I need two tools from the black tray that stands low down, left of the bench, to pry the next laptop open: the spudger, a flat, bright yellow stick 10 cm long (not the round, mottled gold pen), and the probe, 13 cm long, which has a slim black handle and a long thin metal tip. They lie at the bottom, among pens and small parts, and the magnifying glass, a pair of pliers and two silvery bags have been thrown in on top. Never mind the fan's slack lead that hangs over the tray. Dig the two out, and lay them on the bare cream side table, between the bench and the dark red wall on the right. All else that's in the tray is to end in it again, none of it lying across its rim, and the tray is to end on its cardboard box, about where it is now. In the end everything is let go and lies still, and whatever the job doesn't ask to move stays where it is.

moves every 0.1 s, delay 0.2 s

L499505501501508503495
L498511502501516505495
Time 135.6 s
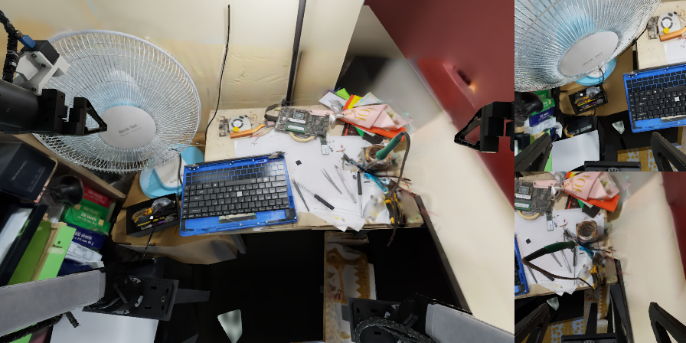C560 R590575304507589546599499487094 L411577320503590544600499494093

L495524500500525508489
L493530497500531510491
L491536495500535511485
L490538495501538512489
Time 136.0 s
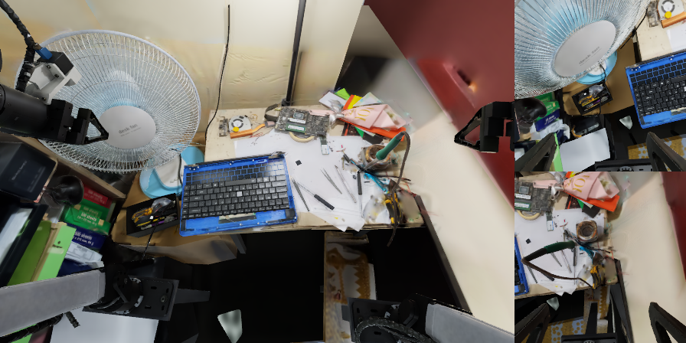C560 R590575304507589546599499487094 L409585319505592539597504477081

L489539495500539512485
L489540496500540512490
L489539497500540512485
L488541498500540512489
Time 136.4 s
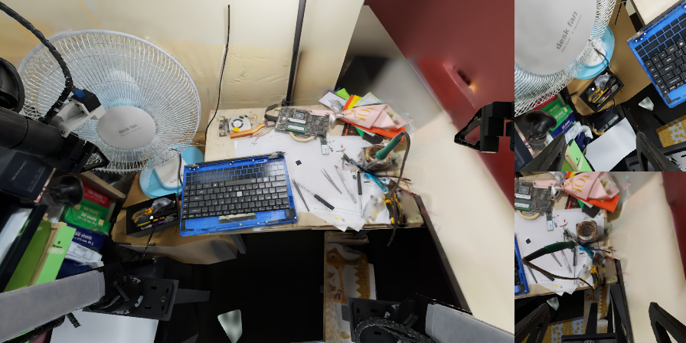C560 R590575304507589546599499487094 L404599316507595531583512445061

L486544500500540512484
L484547501500539513489
L481555504501537515485
L477560506502536516489
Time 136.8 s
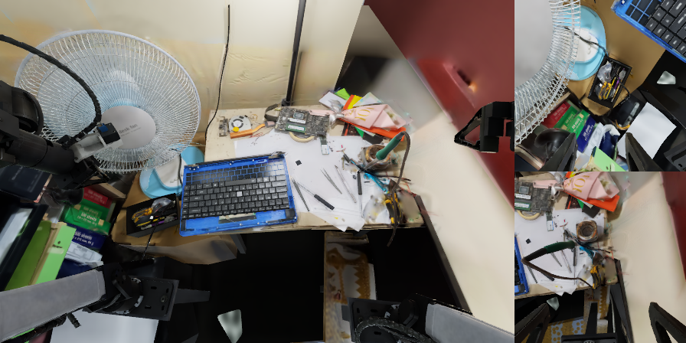C560 R590575304507589546599499487094 L400614313507597525556517419041

L474566508504529516488
L471569512507523515493
L473570513510513512500
L474567514512505510500
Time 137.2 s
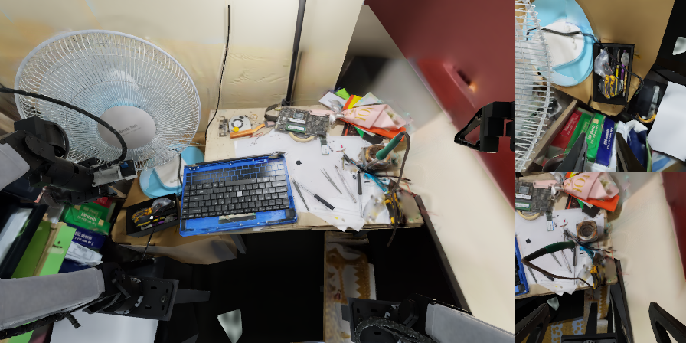C560 R590575304507589546599499487094 L394637312503598522527520406025

L480560513511501507500
L485555513510500506500
L491546511507500504500
L495540508504500502500
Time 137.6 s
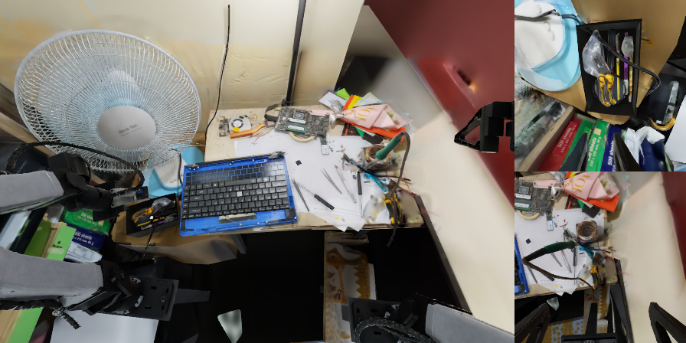C560 R590575304507589546599499487094 L390662311500597525523525406025

L498529504502500500500
L502524498499500499500
L503514496
L504508495
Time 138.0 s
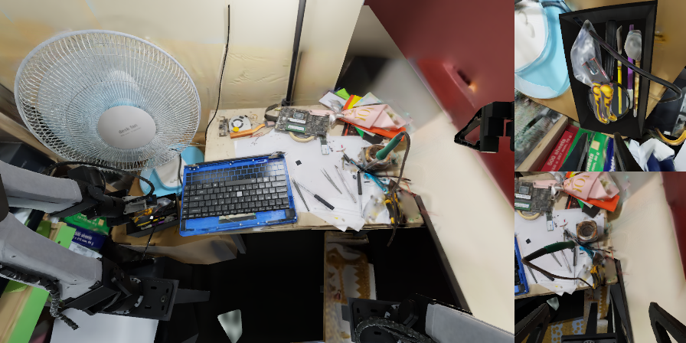C560 R590575304507589546599499487094 L390672312499597526523526406025

L503504496
L504504495
L504504493
L504504493498500498500
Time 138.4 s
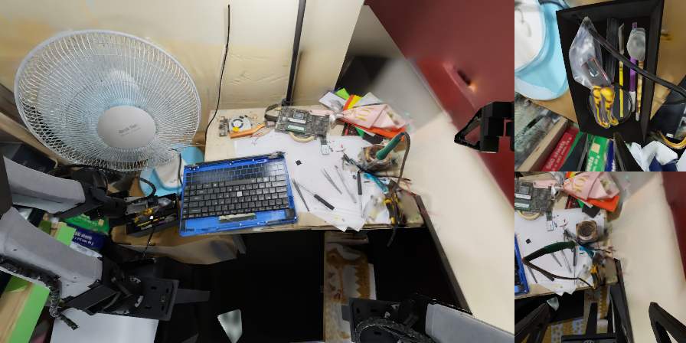C560 R590575304507589546599499487094 L389673312499596527523527406025

L504504493498500498500
L504503495
L503502497
L502501498
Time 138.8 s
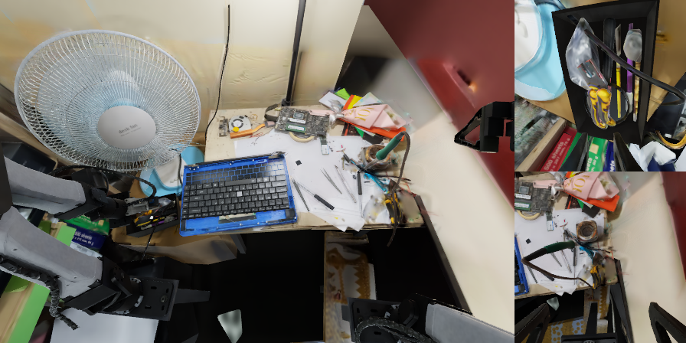C560 R590575304507589546599499487094 L390673311499597526523525406025

L502501499
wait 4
L500507505500500499508
L499514511500500499508
L498521515500500498515
L495522521501500499511
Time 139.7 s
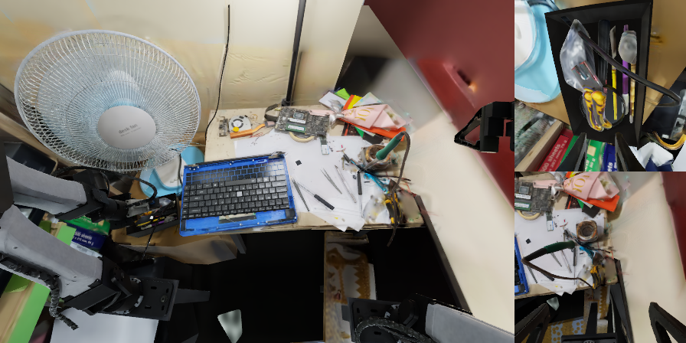C560 R590575304507589546599499487094 L391678309502598521523520405035

L496519522501500499508
L497518519501501499500
L498514515500500499500
L498511512
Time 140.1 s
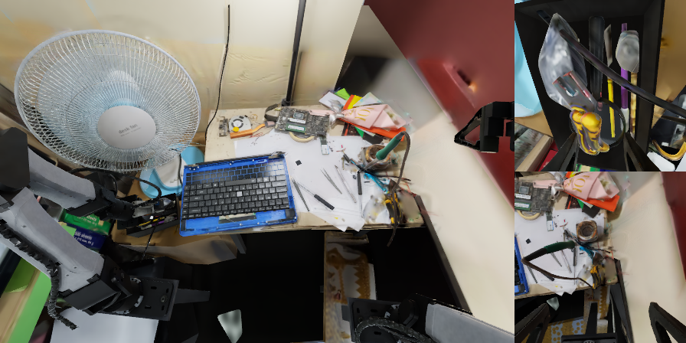C560 R590575304507589546599499487094 L391685312504598518522517404044

L499507509
L501504505
L500501505500499499460
L499499506501499500460
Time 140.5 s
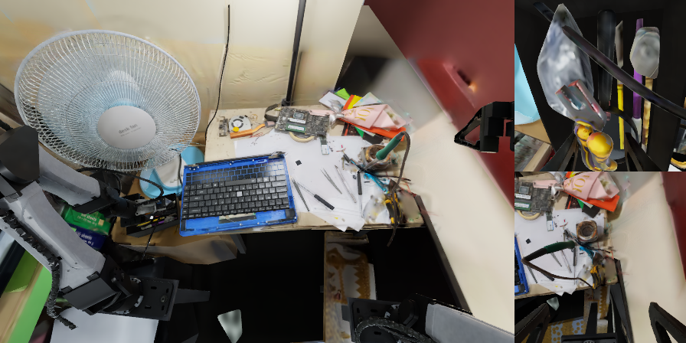C560 R590575304507589546599499487094 L390688314505598518522517404045

L499499505501499500466
L499499505501499500466
L499499505501499500466
L502488499498499499490
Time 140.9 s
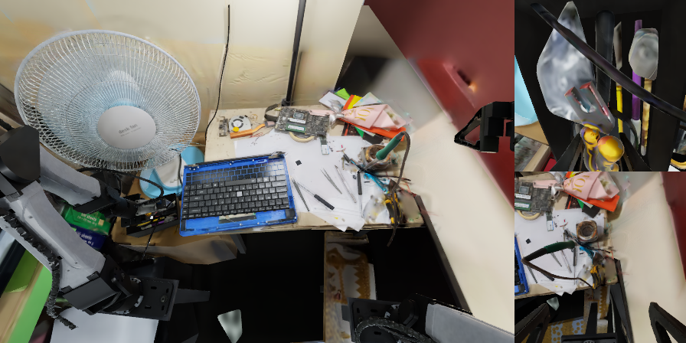C560 R590575304507589546599499487094 L390688314505598518522517404034

L505478492496499497490
L502465497499500499490
L497454507503500501490
L496465508504500502490
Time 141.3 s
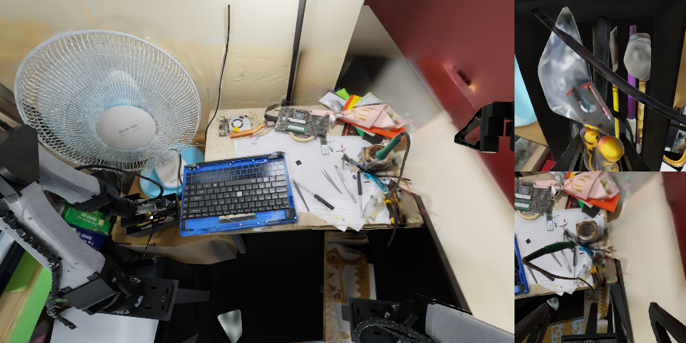C560 R590575304507589546599499487094 L391682314506598516523515404034

L499480503
L501493499
L501495499
L499495501
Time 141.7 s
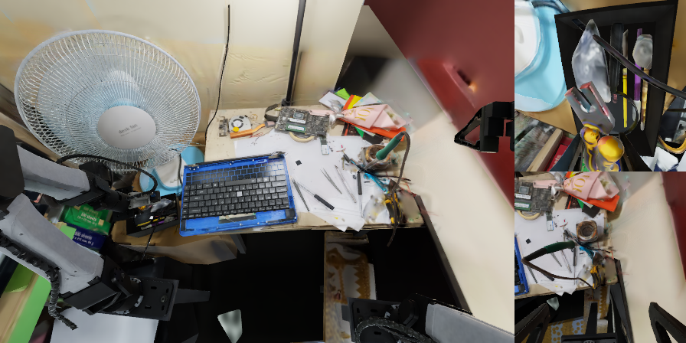C560 R590575304507589546599499487094 L390677315505598518523517404034

L499495502
L498495503
L498495503
L498495503
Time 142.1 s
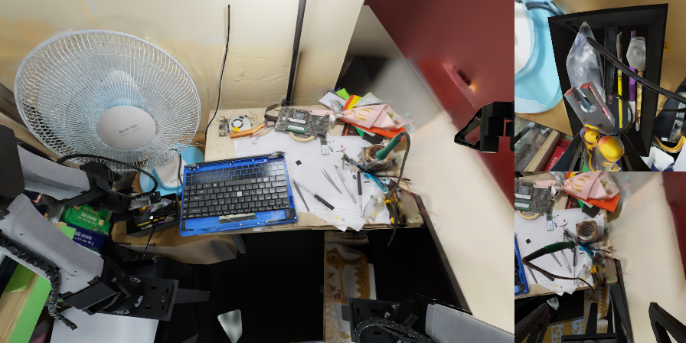C560 R590575304507589546599499487094 L390676315505598518523516404034

L499497502
hold
hold
hold
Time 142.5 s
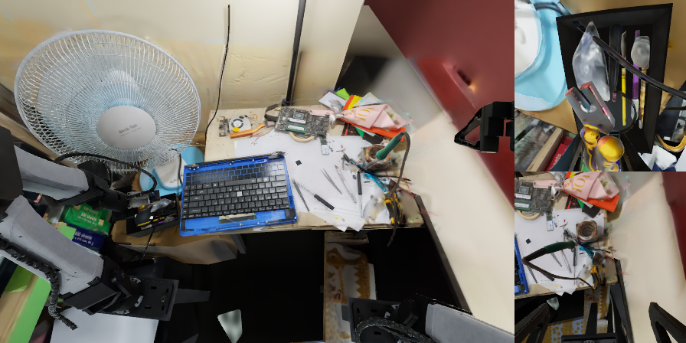C560 R590575304507589546599499487094 L390675316505598519523517404034

L504490489496500498490
L509479478492500496490
L513457473491499495490
L516442470491499495490
L518432471492498497490
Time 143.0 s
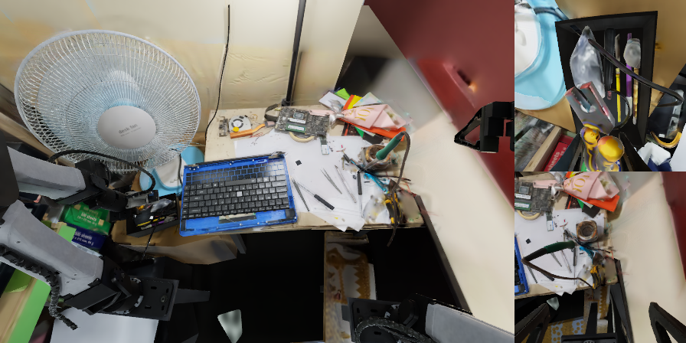C560 R590575304507589546599499487094 L391669313506598516523515404034

L518428474493496498490
L529434482494495500490
L537442487494493503490
L552461494495494505490
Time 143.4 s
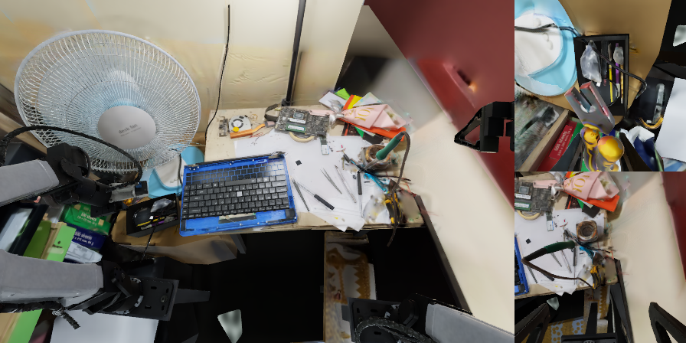C560 R590575304507589546599499487094 L398642310505598519524518404034

L559476500496493507490
L565492504496494508490
L565499508497493508490
L563503512499494508490
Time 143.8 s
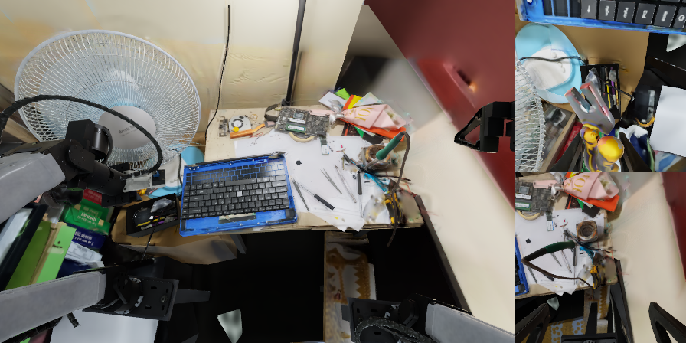C560 R590575304507589546599499487094 L419633310502599516518516403034

L562506515500495508490
L555510518501497507490
L550515522503499506490
L529523521504499504490
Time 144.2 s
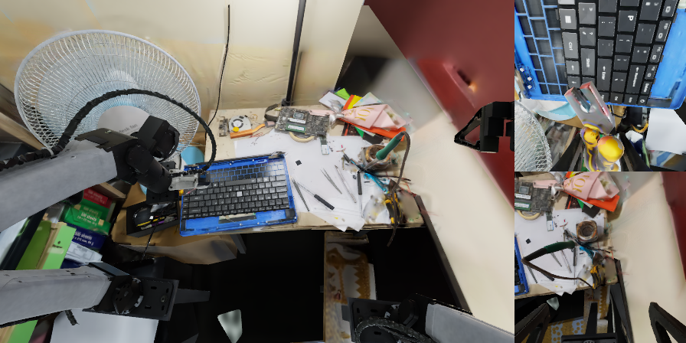C560 R590575304507589546599499487094 L443635311498599512511512401034

L512529520505499503490
L498527515503497503490
L492526508501498505490
L491519505500498505514
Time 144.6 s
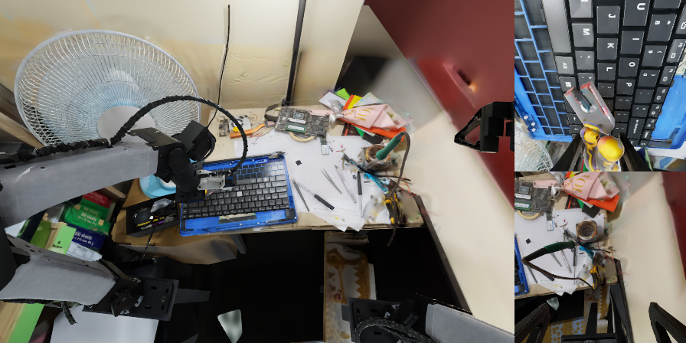C560 R590575304507589546599499487094 L452642313497599513509513401034

L491512505501498504511
L492508506502498503510
L492507505501498504500
L492507505501498504500
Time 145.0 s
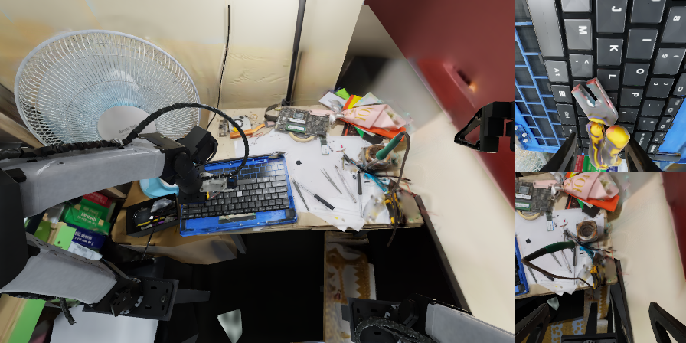C560 R590575304507589546599499487094 L452645314496599512510512401045

L493507504501499504500
L493507504501499503500
L495506503
L497504501
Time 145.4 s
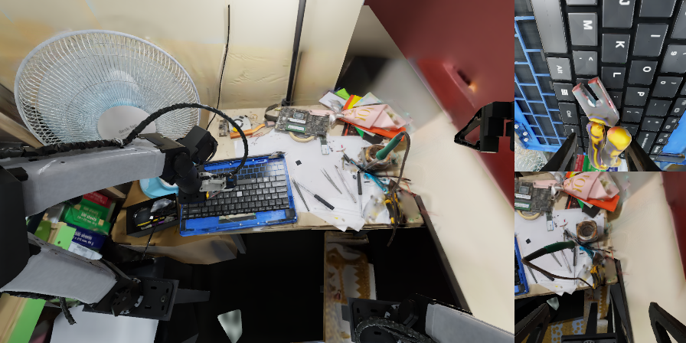C560 R590575304507589545599499487094 L450646315494599513510513401045

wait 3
L498489494498502502500
L496477488496503503500
L481463488499507501500
L468451491503510497500
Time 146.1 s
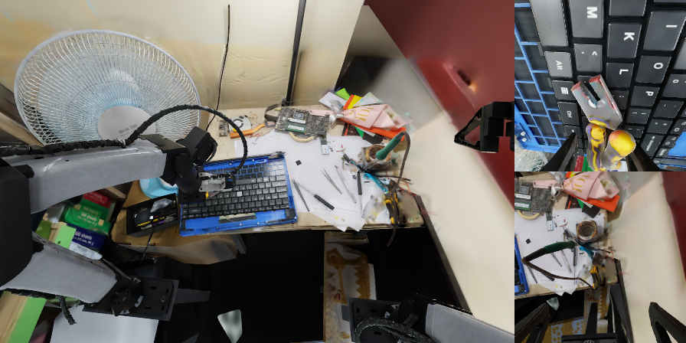C560 R590575304507589545599499487094 L449646314492599512511513401045

L448456495508512494500
L435472492508513493500
L429489490507514495494
L433493495509516494494
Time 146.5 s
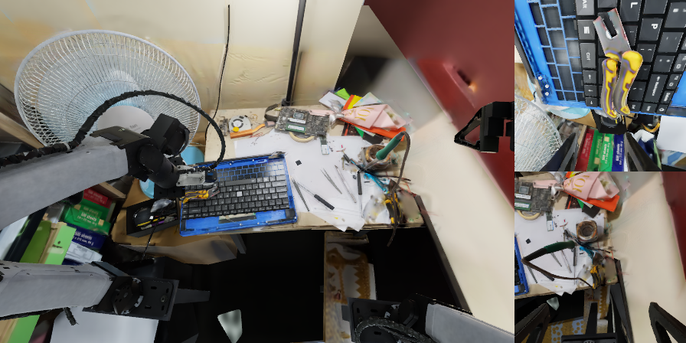C560 R590575304507589545599499487094 L432634314494598521509521403045

L435500510516513495495
L434507523521511497500
L457529532521507499500
L478545541520505500500
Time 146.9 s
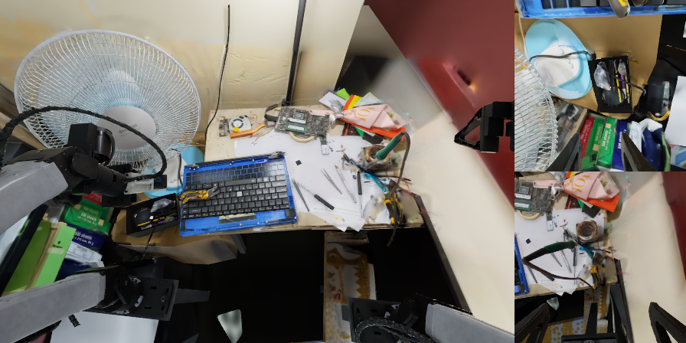C560 R590575304507589545599499487094 L404636312496596528512528405038

L506557543517505499500
L516557543516503498500
L519549541515503498500
L516544538513502498500
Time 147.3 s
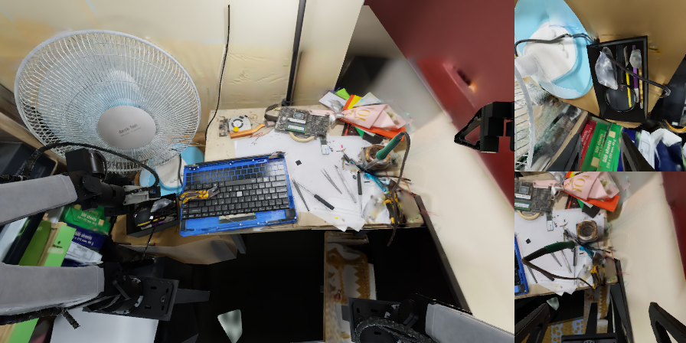C560 R590575304507589545599499487094 L401662316498595532511532406038

L511535533510501498500
L509531528508501498500
L507522521505501498500
L505516518503501498500
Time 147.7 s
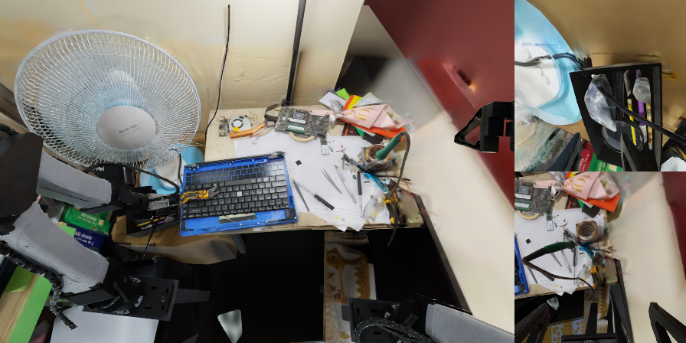C560 R590575304507589545599499487094 L405678318500595532510532406038

L504505517504500498500
L504499515504500498500
L504496511504501498500
L505496509503501498500
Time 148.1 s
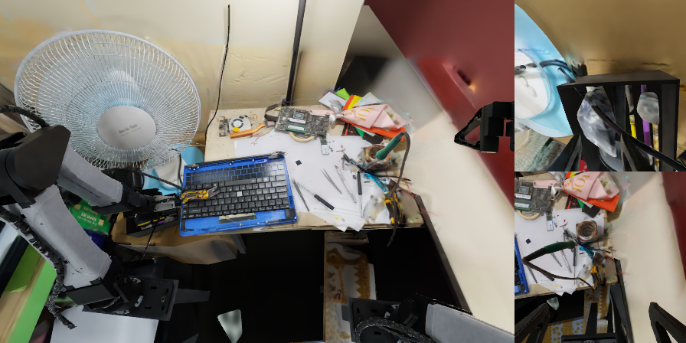C560 R590575304507589545599499487094 L405682321500594533510533406038

L505497508502501498500
L505497507
L504497506
L504498504
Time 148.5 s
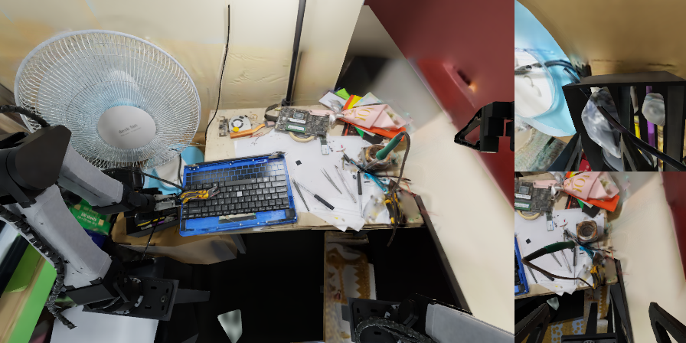C560 R590575304507589545599499487094 L405682322500594534510534407038

L504499501
L504499500
L502499500
hold
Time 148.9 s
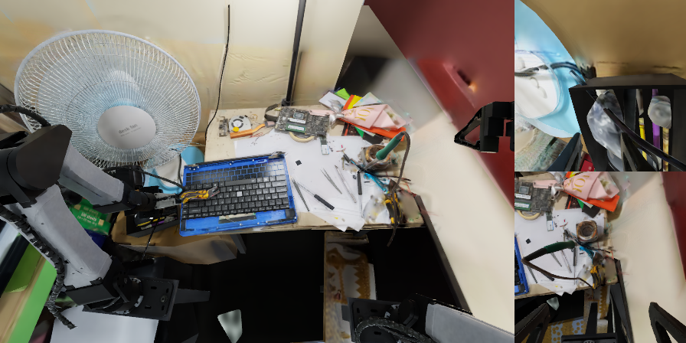C560 R590575304507589545599499487094 L406682323501594535510535407038

hold
hold
hold
hold
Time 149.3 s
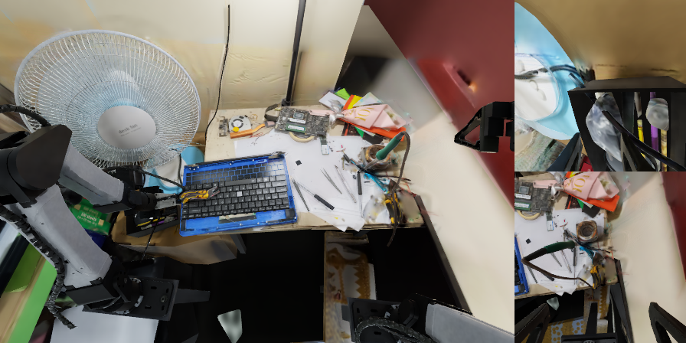C560 R590575304507589545599499487094 L406682323502594534510534407038

L500506505500500500500
L501513509498501500500
L501520510497501500500
L502526505495501499500
L502524499494501499500
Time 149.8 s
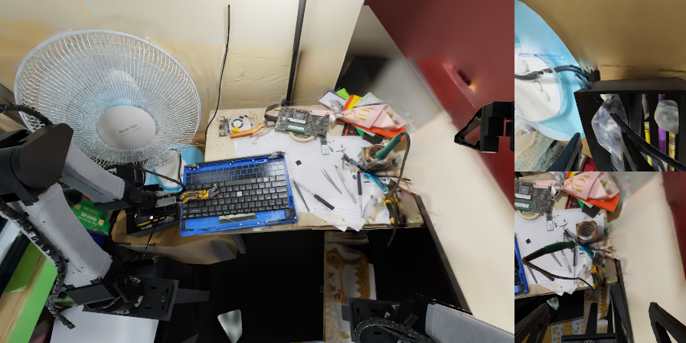C560 R590575304507589545599499487094 L406684327502594534509534406038

L502522499495500499500
L502519498496500500500
L503518495497500500500
L500500500500500500500
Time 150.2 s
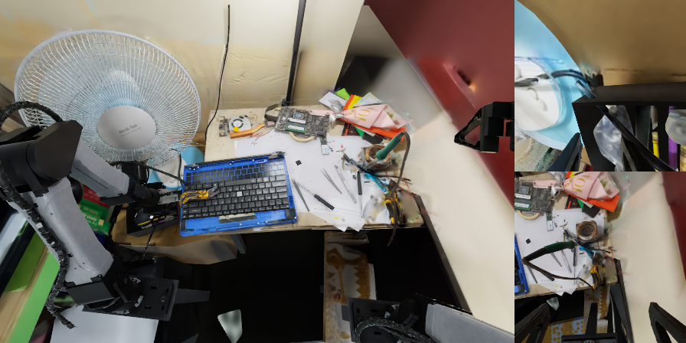C560 R590575304507589545599499487094 L406686328502594533509532406038

L500500500
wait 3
L500495498502500500500
L500488495504500501500
L501490489504499501500
L502494484504499501500
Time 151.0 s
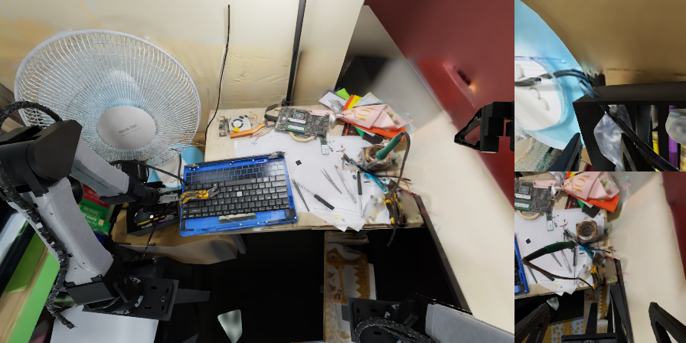C560 R590575304507589545599499487094 L406685327502594534509533406038

L500497491504499501500
L499498497503499501500
L498496505504499501500
L498496506504500501500
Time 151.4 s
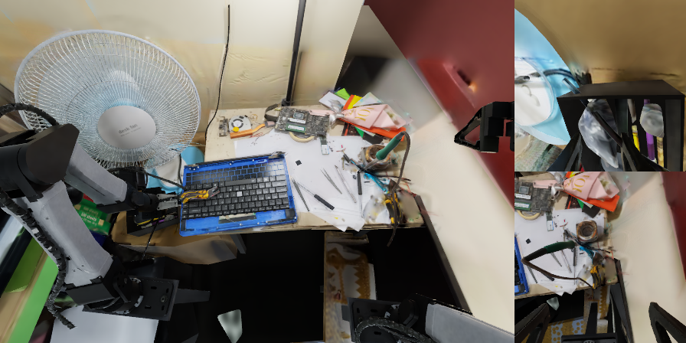C560 R590575304507589545599499487094 L407684322502594534510534406038

L498496504
L498497502
L499497501
L499498500
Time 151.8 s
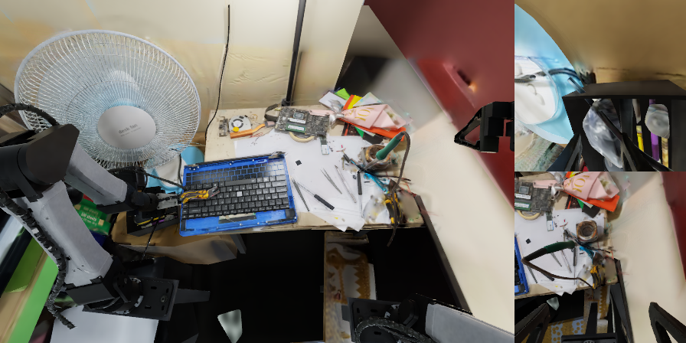C560 R590575304507589545599499487094 L407684324502593536510536407038

hold
hold
hold
hold
